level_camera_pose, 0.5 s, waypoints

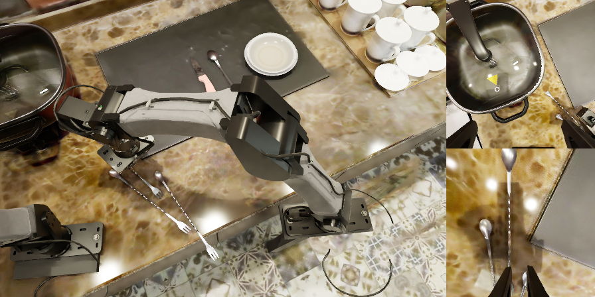R -214 641 263, -17 98 13, 64 1 77, 18. L -441 398 347, -5 89 45, 100 2 7, 92. Camera 713, 0 91 40, 100 0 0
R446660316483598513564501577018 L390600337495589545600502507092

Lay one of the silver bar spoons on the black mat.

R443656315480596519566499575017
